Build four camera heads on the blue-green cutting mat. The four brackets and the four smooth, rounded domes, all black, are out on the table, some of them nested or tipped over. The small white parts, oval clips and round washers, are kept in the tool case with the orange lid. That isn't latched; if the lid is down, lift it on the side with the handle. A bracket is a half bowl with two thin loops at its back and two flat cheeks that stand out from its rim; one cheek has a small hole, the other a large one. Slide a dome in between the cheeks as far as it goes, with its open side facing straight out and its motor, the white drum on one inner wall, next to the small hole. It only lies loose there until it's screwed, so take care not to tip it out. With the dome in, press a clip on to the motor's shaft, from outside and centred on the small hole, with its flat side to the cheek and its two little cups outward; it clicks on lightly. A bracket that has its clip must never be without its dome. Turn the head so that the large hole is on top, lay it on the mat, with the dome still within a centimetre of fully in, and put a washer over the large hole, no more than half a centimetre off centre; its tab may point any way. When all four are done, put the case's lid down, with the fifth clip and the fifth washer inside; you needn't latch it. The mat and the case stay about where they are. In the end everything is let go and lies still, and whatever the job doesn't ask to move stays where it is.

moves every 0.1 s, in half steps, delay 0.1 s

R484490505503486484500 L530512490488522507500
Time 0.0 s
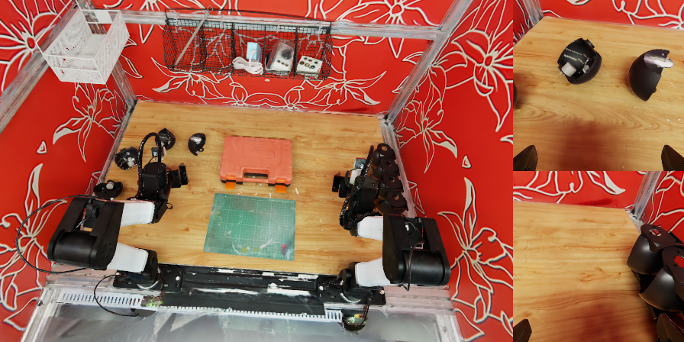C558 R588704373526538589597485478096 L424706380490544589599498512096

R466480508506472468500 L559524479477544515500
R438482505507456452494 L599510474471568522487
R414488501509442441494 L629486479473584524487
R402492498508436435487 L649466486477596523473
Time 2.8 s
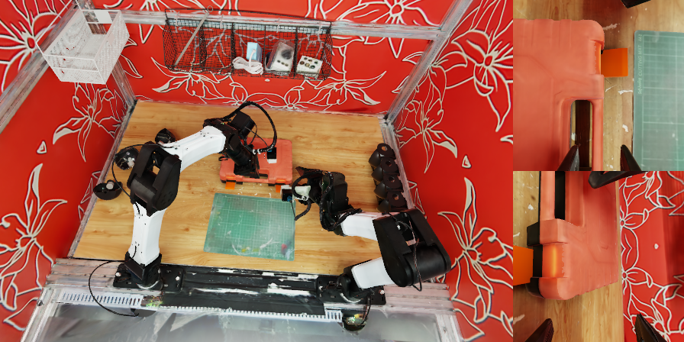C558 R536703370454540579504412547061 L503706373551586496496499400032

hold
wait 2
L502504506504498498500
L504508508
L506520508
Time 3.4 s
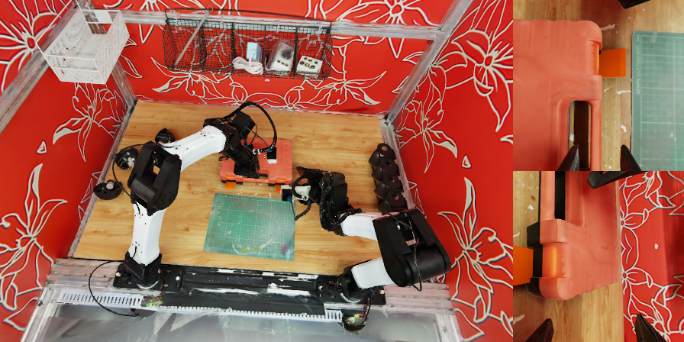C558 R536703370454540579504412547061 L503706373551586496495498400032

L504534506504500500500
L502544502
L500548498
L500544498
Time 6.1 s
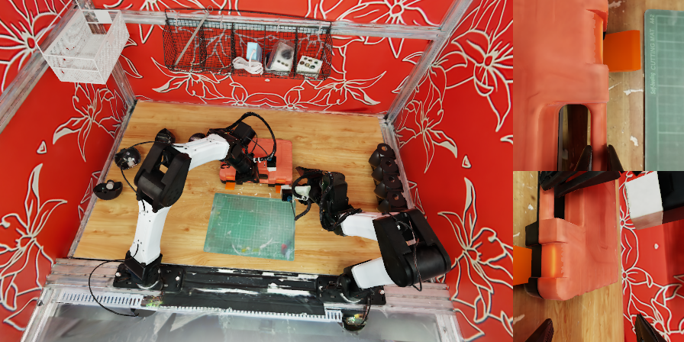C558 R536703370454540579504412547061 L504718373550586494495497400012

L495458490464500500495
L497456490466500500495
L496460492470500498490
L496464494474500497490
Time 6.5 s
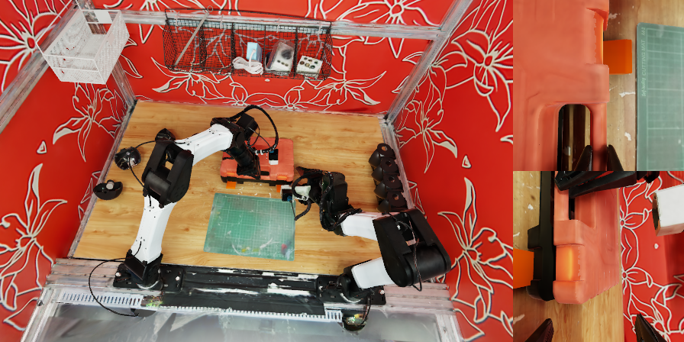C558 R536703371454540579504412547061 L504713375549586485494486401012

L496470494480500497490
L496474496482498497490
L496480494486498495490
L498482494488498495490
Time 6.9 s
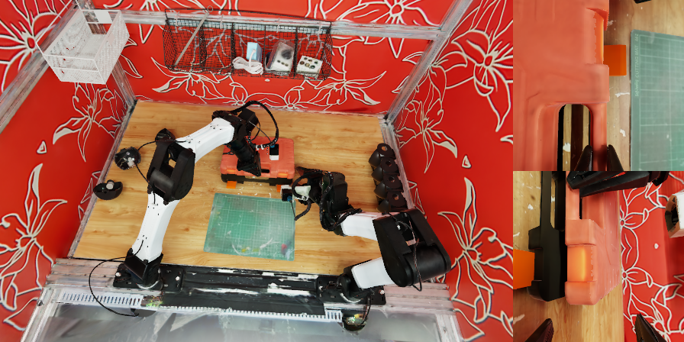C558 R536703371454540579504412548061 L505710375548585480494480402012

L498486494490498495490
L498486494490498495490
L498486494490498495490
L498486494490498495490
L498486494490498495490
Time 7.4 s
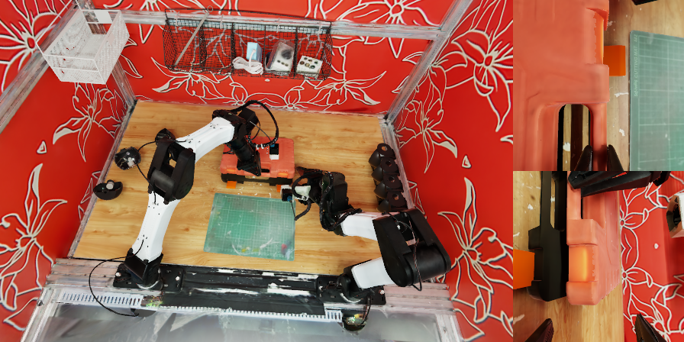C558 R536703371454540579504412547061 L505710375548585479494479402012

L498488494492498496490
L500490494494498496490
L500494494494498496490
L500496494
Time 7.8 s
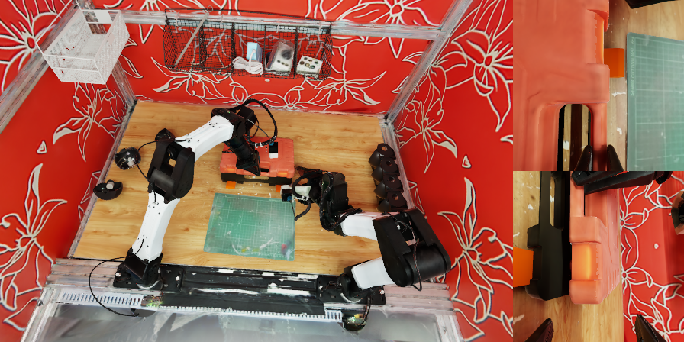C558 R536703371454540579504412547061 L504709375549584477494477403012

L500496494
L500498494
L500498494
L500498496
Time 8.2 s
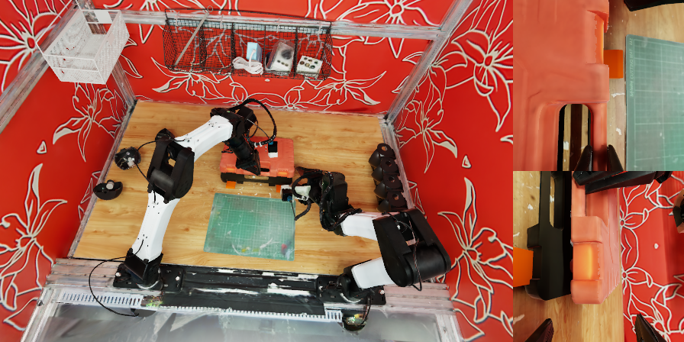C558 R536703371454540579504412547061 L504709375551583477494476403012

L500500494
L500500496
L500500496
L500500496
L500500496
L500500496
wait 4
R496498508502500500500
R493498518506502502500
R486506529504500502500
R478506541
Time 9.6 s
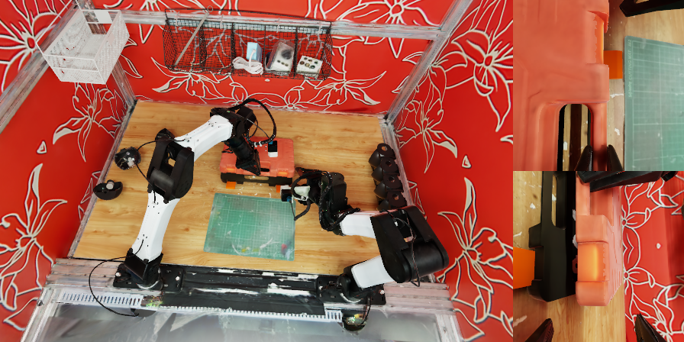C558 R535705371454541579504413548061 L504708375551583476494475403012

R475500548506500502500
R473490552508500504500
R475490548508500504500
R478496543506500502500
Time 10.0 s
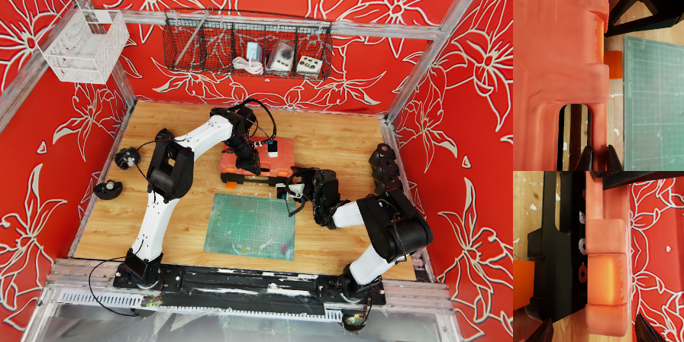C558 R532710376454543578503413550061 L504708375551583476495475403012

R484488539
R488478535506500502500
R492470529508500502500
R495476520
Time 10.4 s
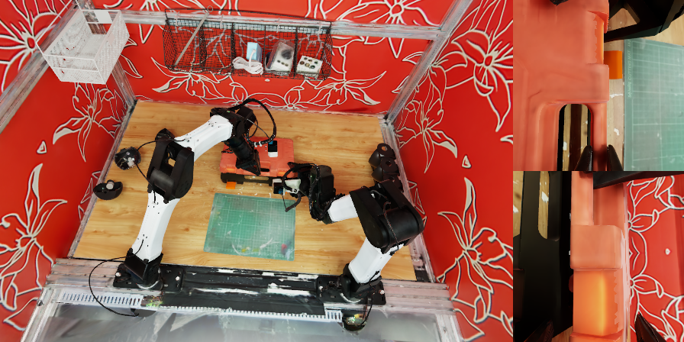C558 R530710380454541578504413548061 L504708375551583476495475403012

R497486512
R497488510
R497488510
R497488510
R499488510 L498500498
R499488510 L496500496500500504490
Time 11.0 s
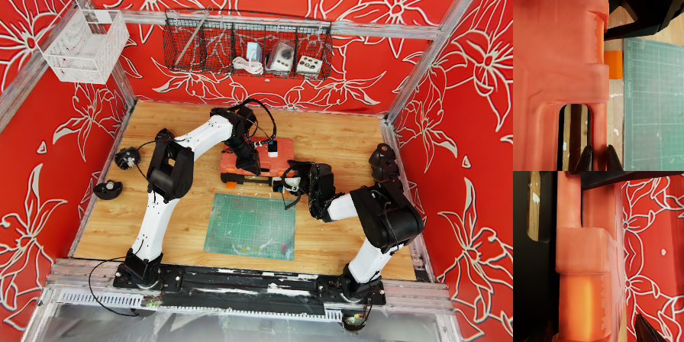C558 R529709381454541579504412548061 L504708375551583476495475403012

R498490508 L496486496502500504521
R500494504 L494474498504500504521
R500496502 L496458502508500502517
R500492504 L509442522520504495500
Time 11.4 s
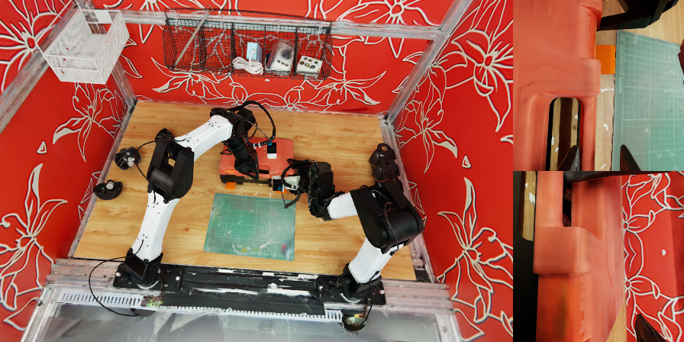C558 R529708382454541578504413548061 L502708372548583472497469405031

R500490504 L511442525524504493500
R500490504 L514446527526504491500
R500490504 L514460529526506491500
R500490504 L518466533528506490500
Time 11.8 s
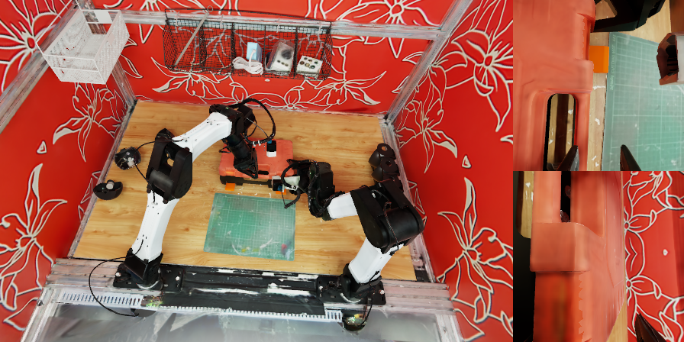C558 R529709382454542578504413549061 L502705371547583470499467406032

R500490504 L518470535527506488500
R500490504 L520470539529506488500
R500494502502500502500 L504464540529502488500
R500498500500500500500 L488458539529498488500
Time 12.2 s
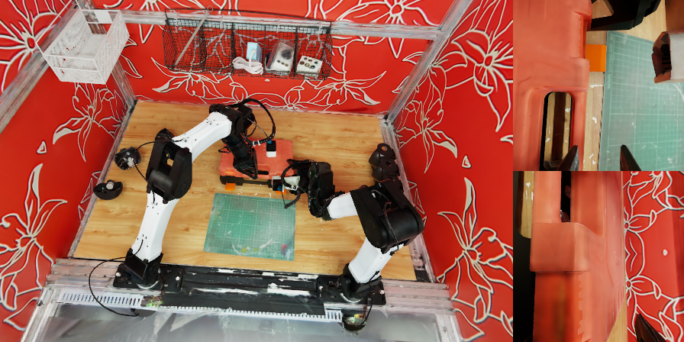C558 R529709382454542578504413549061 L501704370547583469499466406032

R500498498496500500500 L452448535528490490500
R502500496492500498500 L422446532526484493500
R502480502490500499500 L400444536524480495500
R502462508490498499500 L394446536524478495500
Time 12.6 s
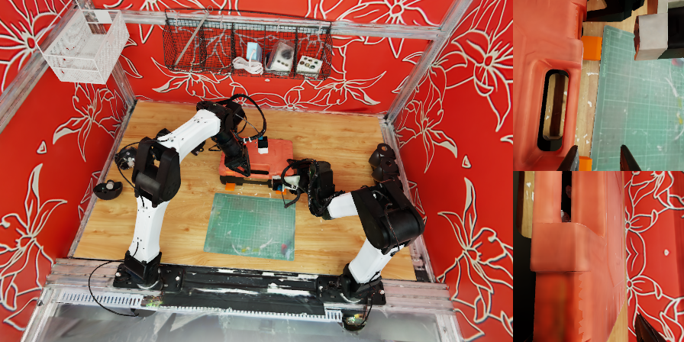C558 R529708382454543578503413550061 L493697370550583475504468405032

R501438520490498501500 L398450532522480497500
R499426526490498501500 L397454524520482499500
R500420536488496503500 L405458523518484499500
R500422540486496501500 L409464521518486501500
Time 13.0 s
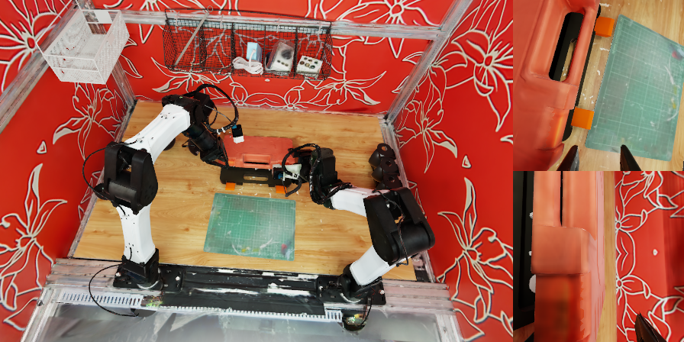C558 R529696387455544578503414551061 L475688372554583485519470406032

R501432550484494501500 L423470520518488501500
R501436558486494501500 L433476520518492501500
R504452570484496501500 L451482519518496501500
R504474576482496501500 L461486520518498503500
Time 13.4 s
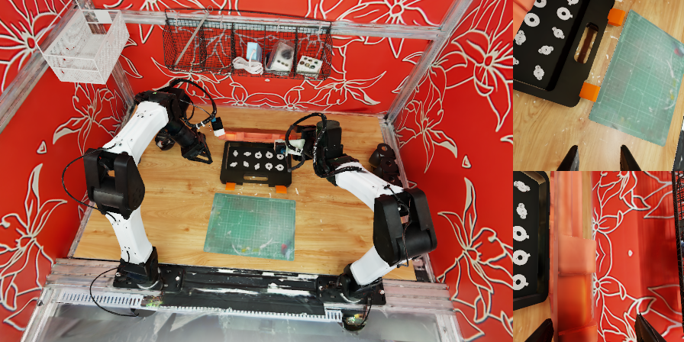C558 R530678399454542578505413550061 L463683372555583491528471409032

R504500576478496499500 L475492519516500503500
R504516572478496499500 L483494521516502503500
R504526566478496499500 L489496523518504503500
R505534560480496499500 L491496525520504503500
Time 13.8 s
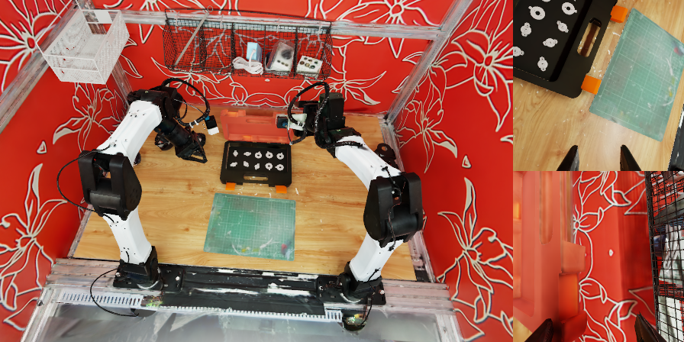C558 R530669412454542578506414550061 L460682372555583492531470410032

R505542550480496499500 L491496527520504503500
R502548542480496499500 L491496527520504503500
R502556530480496497500 L491496527520504503500
R499558524480496497500 L493498526520504503500
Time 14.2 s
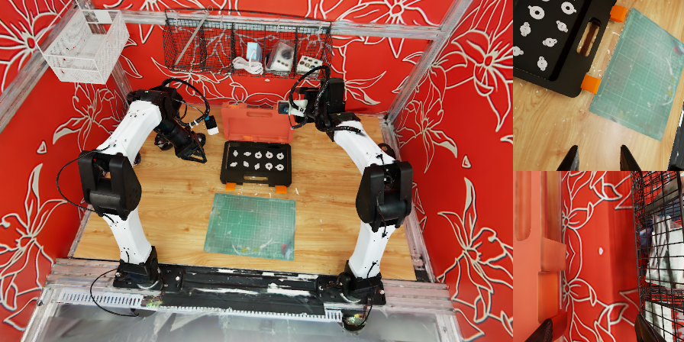C558 R531665424454542578506414551061 L460682372555583492530471409032

R499558514480498499500 L495500522516502501500
R501556512482498499500 L497502516510502501500
R500556504482498499500 L498504508
R500554502482498499500 L498504504
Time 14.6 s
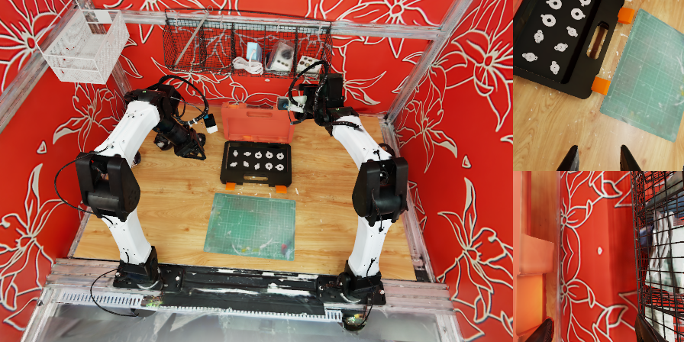C558 R531666427454544577506414552061 L459681374555584498529478407032

R500556500482498499500
R500556500484498501500
R500556500484498501500
R500556498484498501500
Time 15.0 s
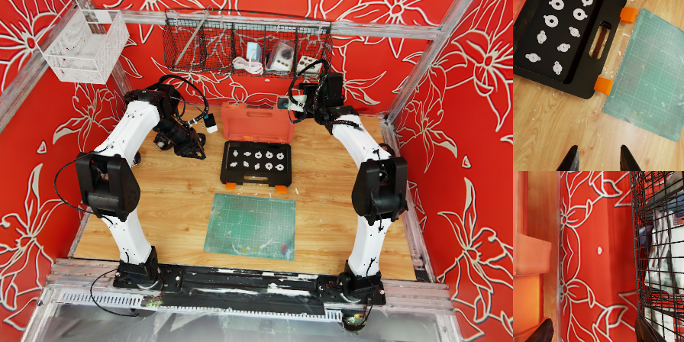C558 R531666427454544577505415552061 L459681375554584498529479407032

R500552498484498499500
R500550496484498499500
R500548494484498499500
R499546490484500499500
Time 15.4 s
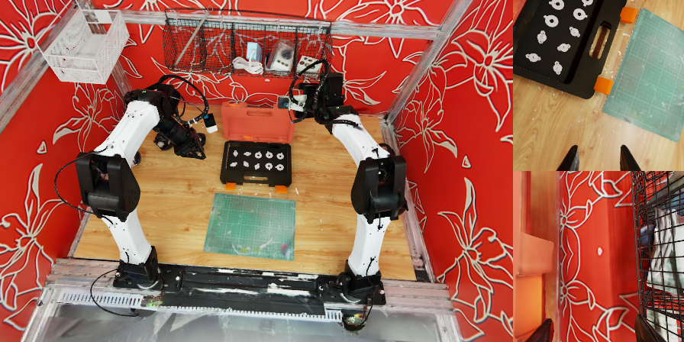C558 R531666429453543577506415552061 L459681375554584498529479407032

R499546488484500497500
R501546490484500497500
R504542492486500499500
R503540490486500499500
R501540490486500497500
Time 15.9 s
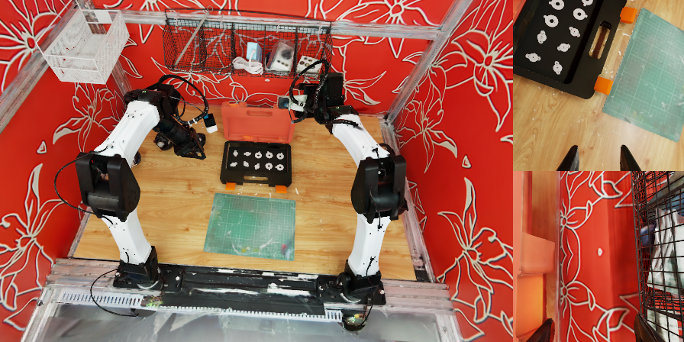C558 R531666429452543576506415552060 L459681375554584498529479407032

R501540490486502497500
R501540490486502497500
R504540492486502497500
R506540492486502497500
R506540492486502497500
R506540492488502497500
R504540492486502497500
R504540492486502497500
R504540492488502497500
R506540492488502497500
R511534479486500497500 L490504493508502500500
R516528467486500497500 L479508483514506499500
R523520453486500497500 L450516469522506499500
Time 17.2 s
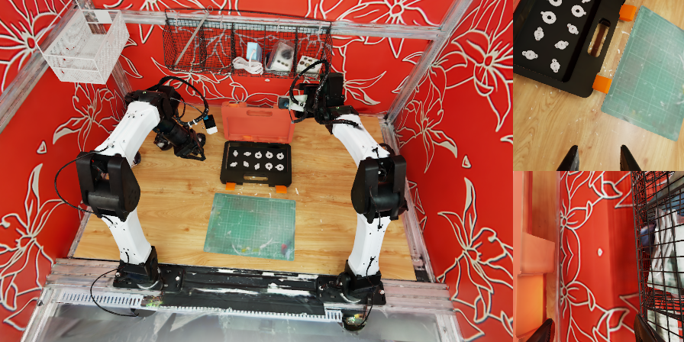C558 R531666429452543576506415552060 L458683373554584496529477407032

R531510442486502495500 L428508466534506500500
R530510456488504495500 L406510495540502502495
R530512472490506493500 L396516530544500504495
R531510488494508492500 L391530564542498506494
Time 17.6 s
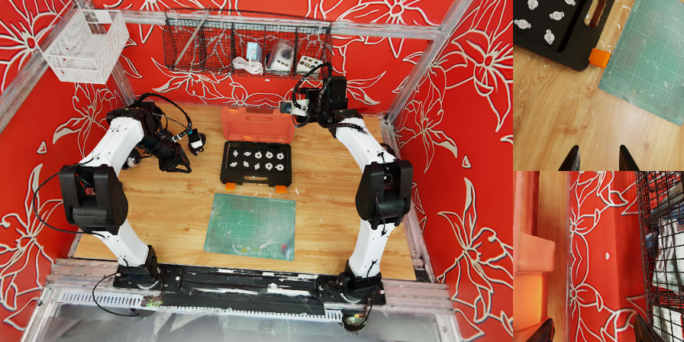C558 R531666422449545573505417555059 L447688366554584501531481407030

R532510492496510492500 L388540574540498508500
R539514490490516495500 L390544580537498510500
R545520487486522497500 L392550580531498512500
R572530464474538501500 L404544581527498513500
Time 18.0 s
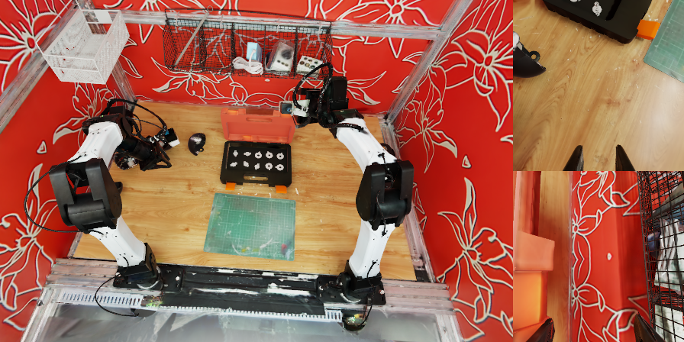C558 R531667421448546572506418557059 L426696376551584519539496408025

R597538442464550504500 L417534587525498513500
R628546419452566505500 L434516600525498513500
R631520408458570508500 L448504607523500513500
R615448411479568511500 L462498600521502511500
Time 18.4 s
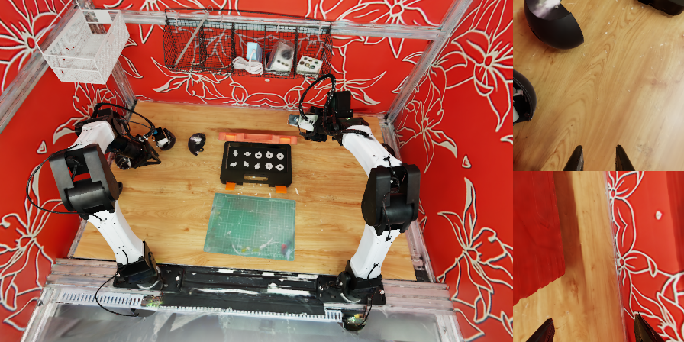C558 R545686409464570562520441578059 L414704387549584525543502410025

R610400422495568510500 L469496590517502509500
R606396428499568510500 L478496569515502509500
R608420426495568510500 L483494555512502507500
R610440422488568509500 L490492537510502507500
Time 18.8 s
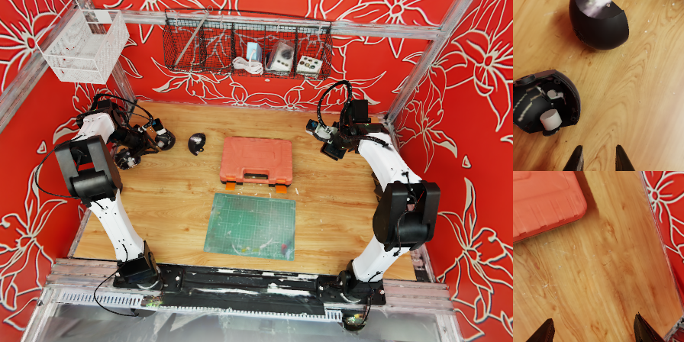C558 R562687392481583552547461579059 L410706399547583530543508410025

R608446422488566509500 L492490529508502508500
R606444424490566507508 L493490522508502508500
R606446424490564505508 L493490520508500506500
R606448424488564503509 L495490518506500506500
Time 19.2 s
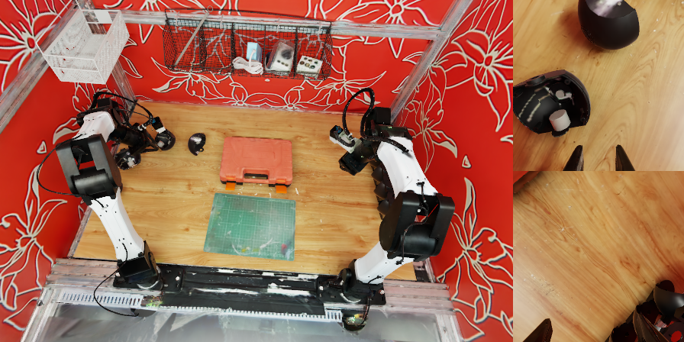C558 R579690375493593535573481565065 L409706401546583531543509410025

R606450428488562501505 L495490518506502506500
R608448432490562499508 L495490518506502506500
R611450438490560495506 L495492514506500506500
R615460441488558495500 L498496506
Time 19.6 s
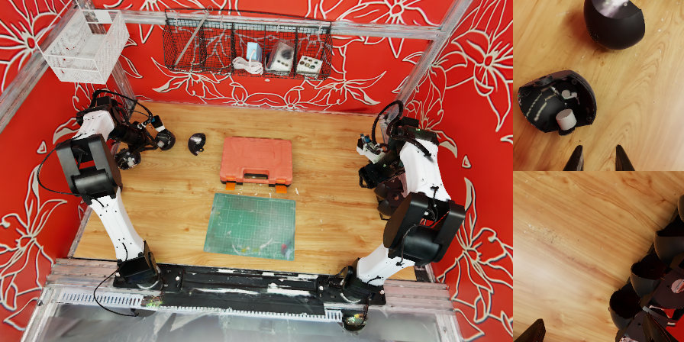C558 R596691357496599514592498540075 L408705402545583532543511410025

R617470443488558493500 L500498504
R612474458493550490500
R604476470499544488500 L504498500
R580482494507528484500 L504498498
